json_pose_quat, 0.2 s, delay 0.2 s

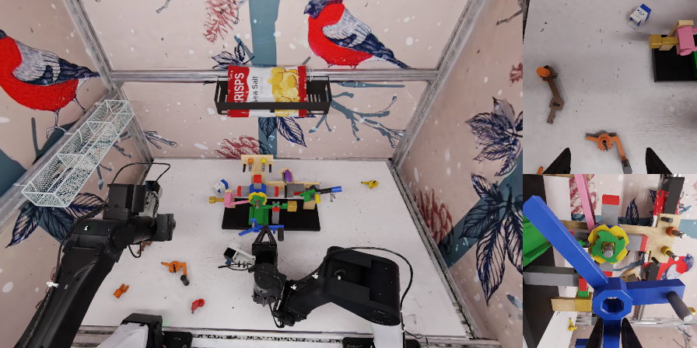R 273 6 155, 100 0 2, -2 6 100, 14. L 249 293 216, 60 -1 -80, 0 -100 1, 59. Camera -120 -6 802, 70 4 -72, 3 -100 -2
{"right": {"position": [0.273, 0.006, 0.155], "rotation": [0.520, 0.481, 0.510, 0.488], "gripper": 0.014}, "left": {"position": [0.249, 0.293, 0.216], "rotation": [0.004, 0.948, 0.001, 0.319], "gripper": 0.059}}

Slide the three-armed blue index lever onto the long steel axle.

{"right": {"position": [0.293, 0.008, 0.153], "rotation": [0.516, 0.476, 0.519, 0.489], "gripper": 0.000}, "left": {"rotation": [0.004, 0.948, 0.001, 0.318], "gripper": 0.060}}
